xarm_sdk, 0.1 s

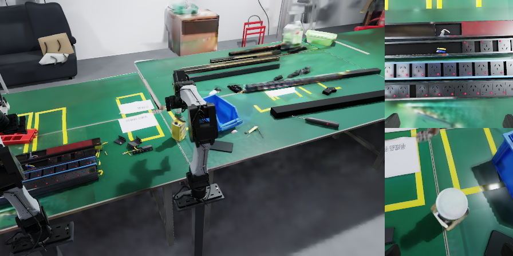R 376 -340 232, 64 -8 -76, -11 -99 1, 95. L 272 356 307, 48 1 -88, 2 -100 0, 95. Camera -720 -31 938, 76 -26 -59, -32 -95 1
right.set_servo_cartesian([376.4, -339.9, 232.2, 179.6, -40.4, -6.1])
right.set_gripper_position(850)
left.set_servo_cartesian([271.6, 356.0, 306.6, 179.7, -28.7, 1.4])
left.set_gripper_position(850)

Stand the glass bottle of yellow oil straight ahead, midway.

right.set_servo_cartesian([392.6, -341.4, 229.5, 180.0, -43.5, -8.4])
